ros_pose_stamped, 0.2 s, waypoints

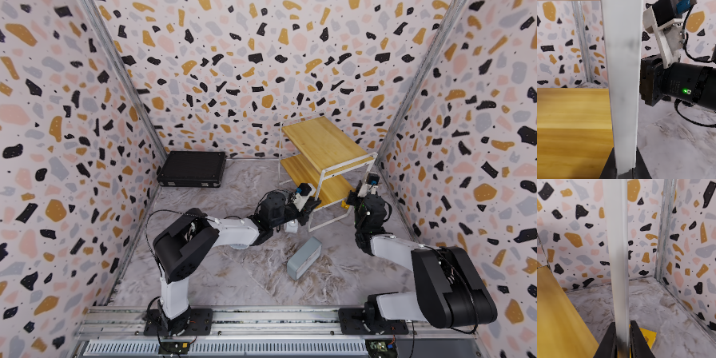R 401 -327 207, 96 -27 -5, -27 -96 1, 9. L 322 -147 205, 43 -90 -7, -90 -43 2, 11. Camera -110 27 807, 67 -1 -75, -1 -100 0
right_pose: {position: {x: 0.4010, y: -0.3267, z: 0.2074}, orientation: {x: 0.719, y: -0.092, z: 0.681, w: 0.098}}
right_gripper: {position: 0.0090}
left_pose: {position: {x: 0.3221, y: -0.1466, z: 0.2049}, orientation: {x: 0.622, y: -0.384, z: 0.574, w: 0.369}}
left_gripper: {position: 0.0112}

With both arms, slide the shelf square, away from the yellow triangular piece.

right_pose: {position: {x: 0.4082, y: -0.3054, z: 0.2084}, orientation: {x: 0.723, y: -0.055, z: 0.686, w: 0.061}}
right_gripper: {position: 0.0000}
left_pose: {position: {x: 0.3075, y: -0.1393, z: 0.2067}, orientation: {x: 0.636, y: -0.363, z: 0.589, w: 0.341}}
left_gripper: {position: 0.0000}
